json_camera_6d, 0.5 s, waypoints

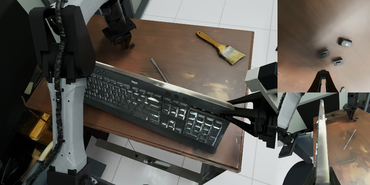R 183 37 406, -80 -9 59, 47 -70 54, 23. L -49 -171 717, 20 46 86, 84 -53 9, 10. Camera 570, -17 -46 -87
{"right": {"position": [0.183, 0.037, 0.406], "rotation": [-0.364, -0.711, -0.601, 0.471, -0.697, 0.540], "gripper": 0.023}, "left": {"position": [-0.049, -0.171, 0.717], "rotation": [-0.502, -0.710, 0.494, 0.842, -0.531, 0.094], "gripper": 0.010}}

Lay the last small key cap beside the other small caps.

{"right": {"position": [0.182, 0.037, 0.406], "rotation": [-0.362, -0.711, -0.603, 0.471, -0.698, 0.540], "gripper": 0.012}, "left": {"position": [-0.054, -0.166, 0.734], "rotation": [-0.508, -0.714, 0.481, 0.843, -0.527, 0.109], "gripper": 0.001}}
